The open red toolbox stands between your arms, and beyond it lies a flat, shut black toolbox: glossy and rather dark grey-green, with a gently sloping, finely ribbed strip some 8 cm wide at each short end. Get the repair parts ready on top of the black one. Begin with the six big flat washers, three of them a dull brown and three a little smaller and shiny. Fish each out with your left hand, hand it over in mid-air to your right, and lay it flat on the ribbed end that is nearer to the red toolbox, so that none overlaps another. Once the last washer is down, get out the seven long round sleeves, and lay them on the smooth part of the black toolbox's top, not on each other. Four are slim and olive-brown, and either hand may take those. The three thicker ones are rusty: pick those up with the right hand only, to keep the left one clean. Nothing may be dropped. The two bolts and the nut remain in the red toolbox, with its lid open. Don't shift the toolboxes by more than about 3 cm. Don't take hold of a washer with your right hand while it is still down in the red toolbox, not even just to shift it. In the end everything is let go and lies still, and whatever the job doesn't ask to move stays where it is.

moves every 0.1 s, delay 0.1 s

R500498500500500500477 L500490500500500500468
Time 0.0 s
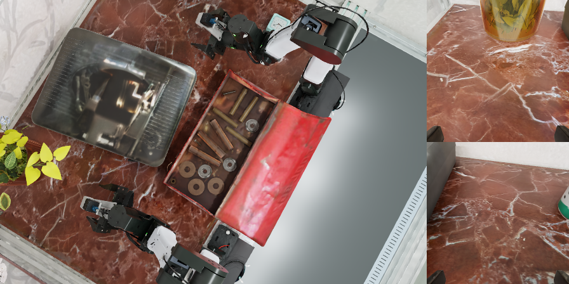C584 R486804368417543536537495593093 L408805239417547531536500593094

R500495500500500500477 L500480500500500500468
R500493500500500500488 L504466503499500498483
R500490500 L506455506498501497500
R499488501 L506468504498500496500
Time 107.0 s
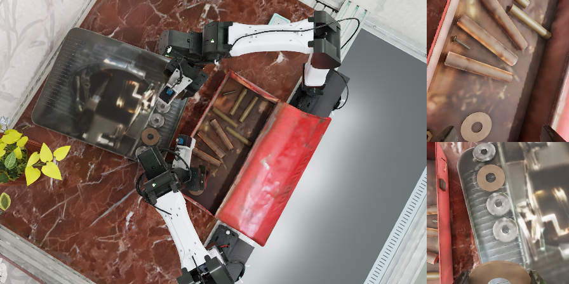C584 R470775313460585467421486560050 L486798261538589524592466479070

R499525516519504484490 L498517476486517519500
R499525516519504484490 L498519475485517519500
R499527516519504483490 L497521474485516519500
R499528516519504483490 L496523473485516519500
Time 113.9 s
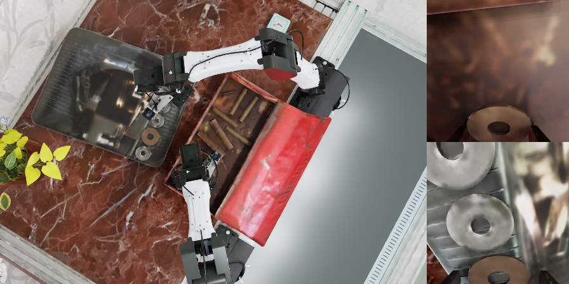C584 R464797319485599509422483560074 L482822248494599491583500444051

R500479500498500501500 L502473507502496495490
R504477498493499503500 L504467510504491489490
R506474497489498506500 L506463511505487484490
R510474494486497508500 L507463512505484480490
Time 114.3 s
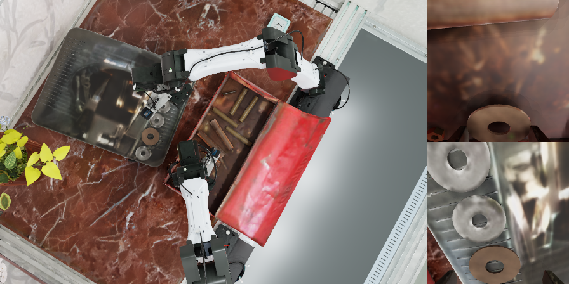C584 R464793318484599504421485559074 L483815251502600493586495449051

R511470494484498510500 L509465512505484478490
R509469491483497513500 L511467511505484477490
R507473488482497513500 L512469511505484476490
R507477487482496513500 L512471512505484476490
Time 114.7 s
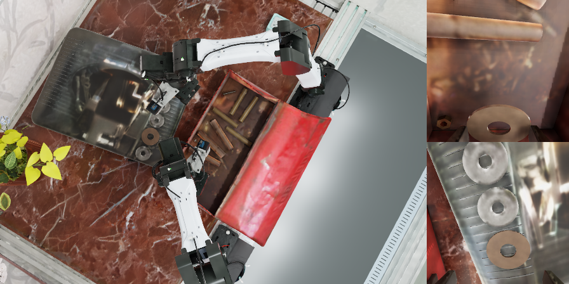C584 R469787317478597489421489560074 L483807255522598500590480462051

R506478487481496513500 L512472513505483475490
R506478487481496514500 L511473514505483475490
R505477487481496514500 L510472515505483475490
R505477487482496515500 L509472516506483475490
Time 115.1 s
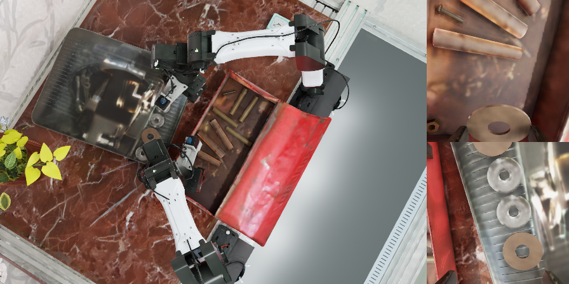C584 R473784314471592473421493560074 L485801258541591509589462475051

R504477486482496515500 L508471516506483475490
R505478486481497515500 L508471516506483475490
R505478486481497515500 L507470518507483475490
R505478487481497515500 L507470519507483474490
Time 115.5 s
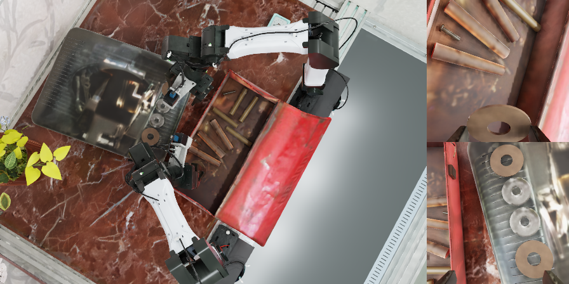C584 R476781311464583457420496559074 L486796262557580521582445488051

R505477487481497516500 L505469519507483474490
R506476487481497516500 L504469519507483474490
R506476486481497515500 L504467520508482475490
R506475486480497515500 L503467520508482475490
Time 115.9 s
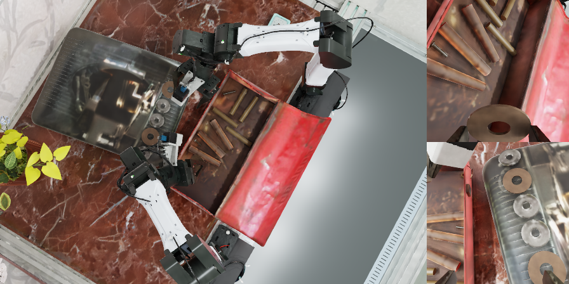C584 R479779308458571444419498558074 L487791266568565534570428497051

R506476487480497515500 L503467520508482474490
R508476487480497515500 L502468520508482474490
R508475487481497515500 L501468520509482475490
R508473487481496516500 L500466520510482476490
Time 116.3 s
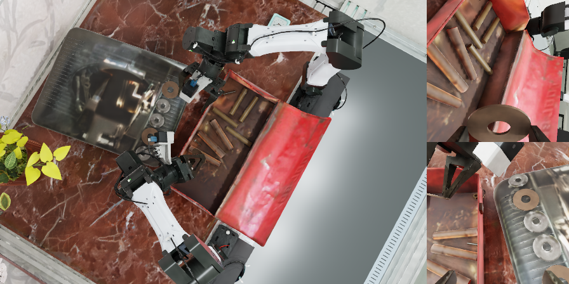C584 R483777305453557432418501557074 L488786270574547548551414506051

R508473488481496516500 L498463520511482477490
R509474488481497516500 L497463520511484480490
R510473488481497515500 L495464520510487482490
R509472488483497515500 L495467518510489485490
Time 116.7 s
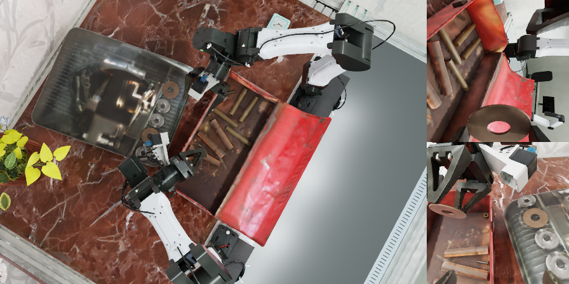C584 R486775302450540423417504555074 L489781274571531563532406510051

R508471490484497515500 L495468517510491487490
R508472490486497515500 L497470515509493489490
R509474490487497514500 L496468515510494490490
R509474490488498513500 L497468515510495492490
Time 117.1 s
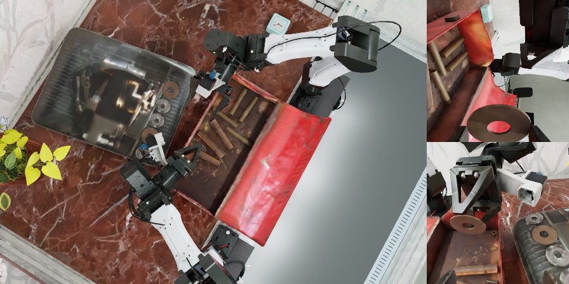C584 R488772299449525418416505554074 L487778277566521572518402512051

R509474490488498513500 L499468514510496493490
R510474488489497513500 L499466514511496494490
R510474488490497513500 L499465514511495494490
R507477488492498512500 L501465515511494494490
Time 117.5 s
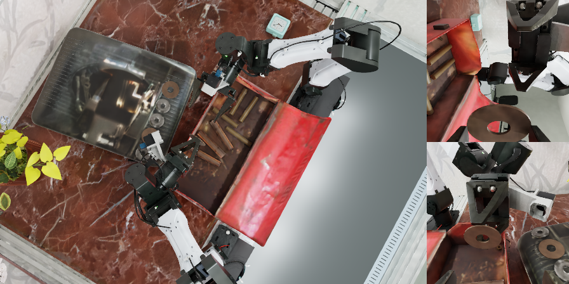C584 R490769296449512415415505552074 L487775280564512576506401511051

R504482490494499509500 L500466517511494495490
R502487491495500507500 L499469517510493496490
R501490495497501505500 L497474513509494498490
R501493498498502504500 L499478510508495500490
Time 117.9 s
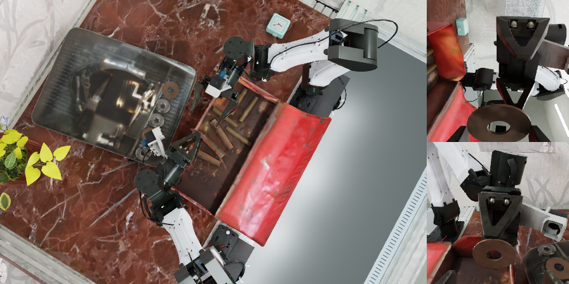C584 R491766293451505413413503549074 L488770284561505579498400508051

R501495500499502504500 L500482510507496502490
R501496501499502503500 L502486511506497502490
R501497501499502503500 L502488511506498502490
R501498501499502502500 L501487510506498503490
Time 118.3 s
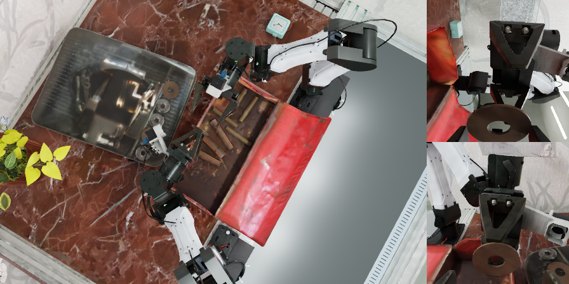C584 R491765293451504413413502549074 L490769286560503580496400507051

L499485508507498503490
L498484506507498504490
L498484505507498504490
L498484505507498504490
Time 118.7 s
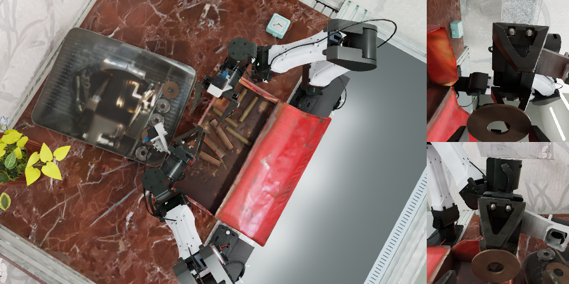C584 R491764293449503414414502551074 L490770287560503580496400507051

L498484505507498504490
L498485504507499504490
L498487503506499503490
L499491501504500502490
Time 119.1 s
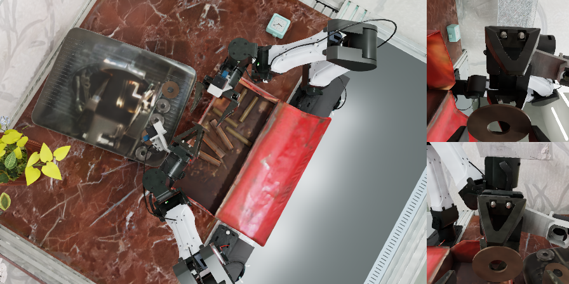C584 R491764293449503414414501551074 L489767288559501581499400503051

L500496500
hold
hold
hold
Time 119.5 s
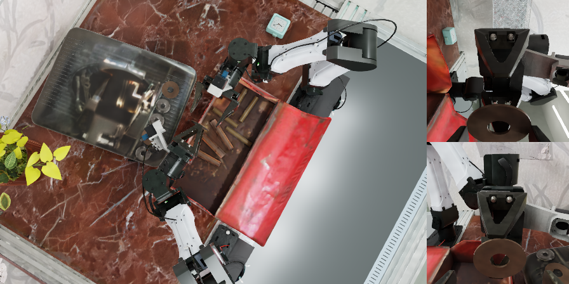C584 R491764293449503414414501551074 L489766288559500581499400501051

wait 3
R498501496
R496501492
R494501491
R493501495
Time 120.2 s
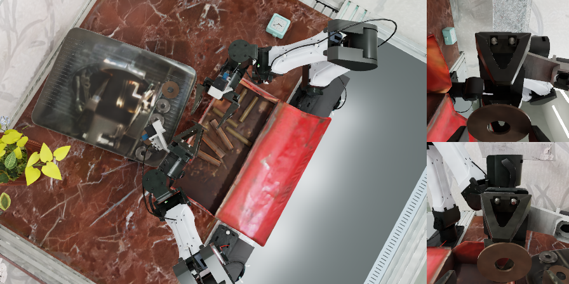C584 R492764291451502413413501549074 L489766288559500581499400501051

R491501497
R490500496
R489499494
R488498494
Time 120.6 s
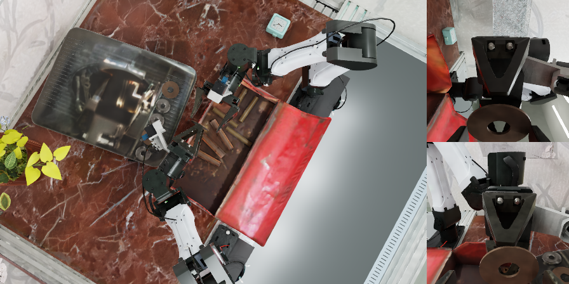C584 R491765289450503413413502550074 L489766288559500581499400501051

R489497497
R490496500
R492496501
R492496501
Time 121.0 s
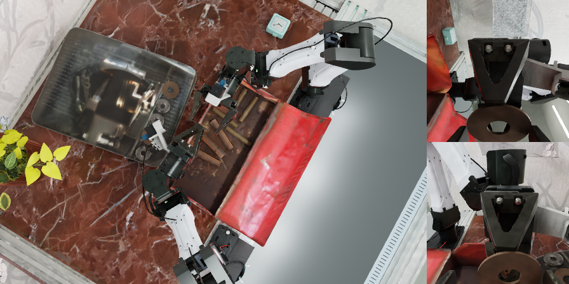C584 R490765288450503413413502550074 L489766288559500581499400501051

R493496501
R493496501
R494496501
R496497501
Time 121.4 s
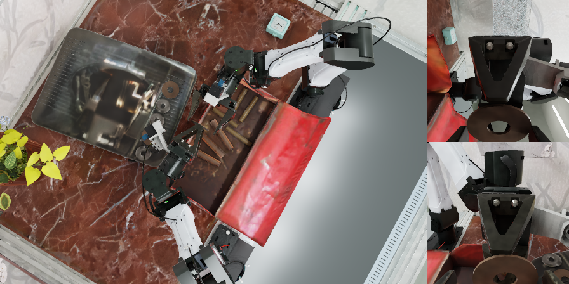C584 R489765288450503414414502550074 L489766288559500581499400501051

R498498501
hold
hold
hold
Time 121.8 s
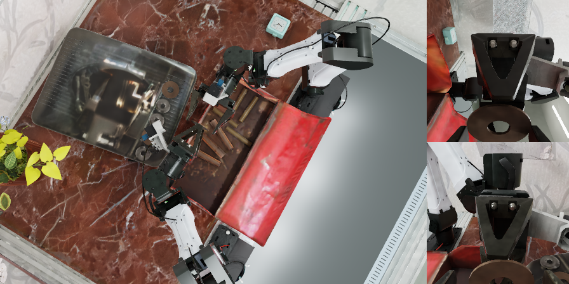C584 R489764288450503414414501551074 L489766288559500581499400501051

R500500501500500500466
R500500500500500500466
R500500500500500500483
R501501500500500500491
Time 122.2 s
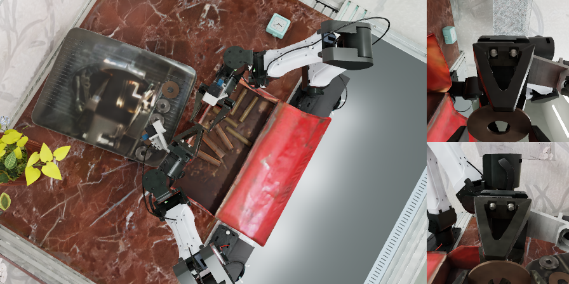C584 R488764288449503414414501551050 L490766288559500581499400501051

R501500500500500500491
R501500500500500500491
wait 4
L500499500500500500514
L500499500500500500509
L500500500500500500505
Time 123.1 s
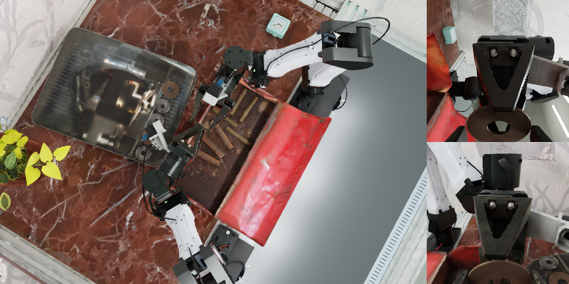C584 R488764288449503414414501551050 L490766288559500581499400501061

hold
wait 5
R505501508 L495502491500500501500
R510501516 L491503482500501503500
R511502522504500498490 L494508472500503508500
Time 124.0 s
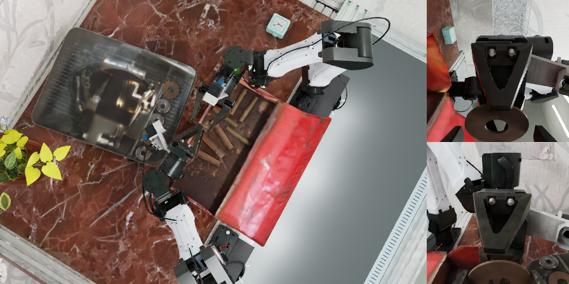C584 R489764290448503415415501552050 L488765287558500581500400501059

R510503521507499497490 L498515465501506512500
R506506517510498495490 L506521466499509513500
R501509515511498493490 L509526469498509511500
R498512515512499491490 L511526473498509509500
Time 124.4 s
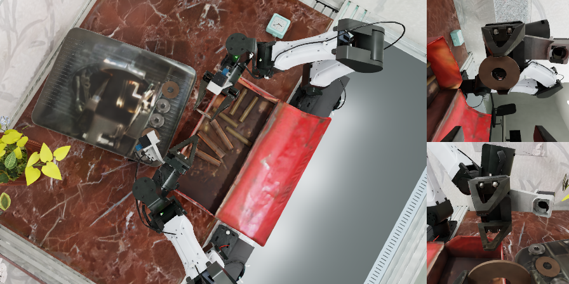C584 R490763297446510416416498554050 L486768279560507580514401499059

R499515515512499490490 L510520476499509509500
R499516515514499489490 L510517478501509510500
R499517515515499488490 L510515478501508511500
R496519518517500487490 L517522482502510514500
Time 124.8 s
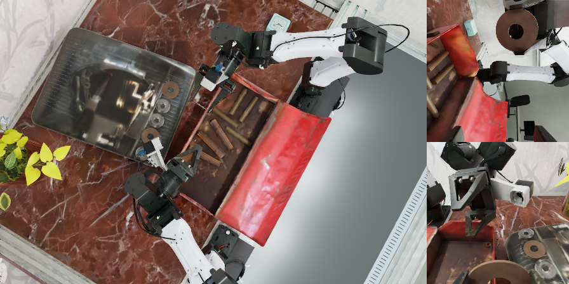C584 R488764302446524419417496555050 L488773274563515576525403499059

R495525520519502484490 L522526487502511516500
R496528521521502483490 L524528499502512520500
R497527521522502482490 L524529509501512522500
R497526521522502482490 L520525518502511524500
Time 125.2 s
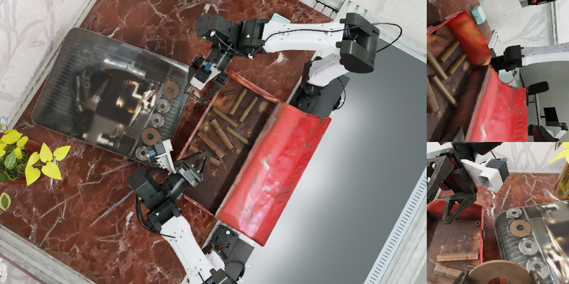C584 R483767308447545428418494557050 L494779273568526569542409493059

R498525522522503482490 L516522522503510525500
R499525522522503482490 L513520525503509525500
R498523522522503482490 L511519526503509525500
R497522521522503482490 L510518527503508526500
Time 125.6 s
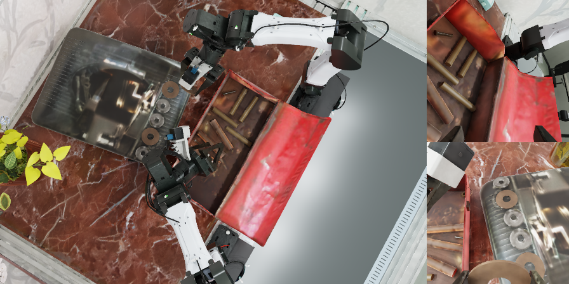C584 R479771316450566443420491560050 L500784281568541562561423484059

R498522520522502482490 L509518527502508526500
R499522519522502482490 L510519526501509526500
R499522521523502482490 L509520526501509525500
R498522521523502483490 L510522525500509525500
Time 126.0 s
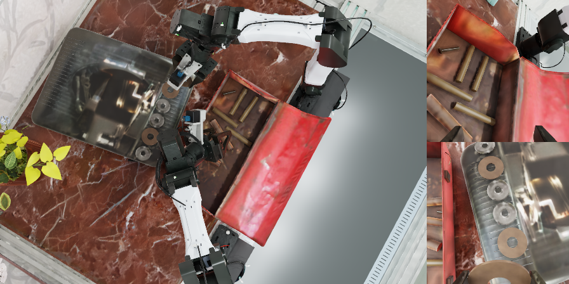C584 R475775322458582462422488561050 L505787291561555557577441474059

R498523522523503483490 L510523524500509526500
R499525523523503483490 L510523525500509526500
R498526523523503482490 L510524525500509526500
R498529523523503482490 L509528526500509526500
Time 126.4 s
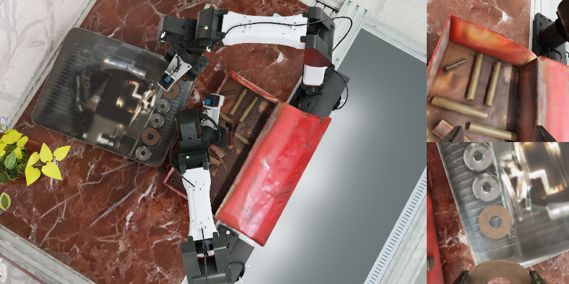C584 R472780328467593483422484561050 L510791300552567553585463464059

R499531522523503482490 L509531526500509526500
R503534517519503484490 L507537524500509526500
R506534512515503487490 L505538520500508524500
R507528508511502490490 L502534514500506519500
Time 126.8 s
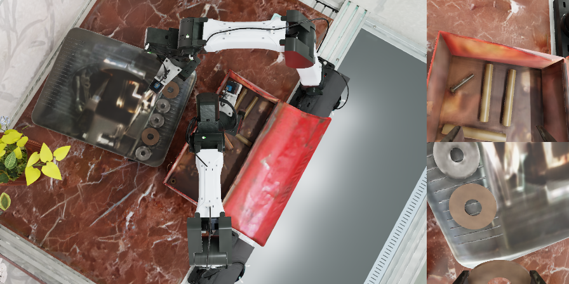C584 R469788333478598503422481560050 L514800308539578549588485455059

R507524504507501492490 L499530510500504515500
R507522502504501493490 L497525508501503511500
R506522500502500494490 L498522507502503508500
R506521498501500494490 L500520505502503506500
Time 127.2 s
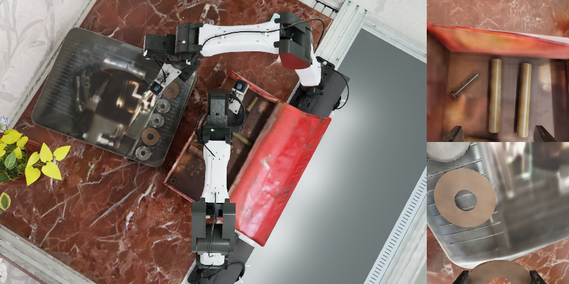C584 R469791335481598509422479560050 L514807310531582548587496452059

R505519497500499494490 L501518503501503505500
R505516497500499495490 L502519500500502503500
R506514497499499494490 L501521498
R507513497499499494490 L501523496
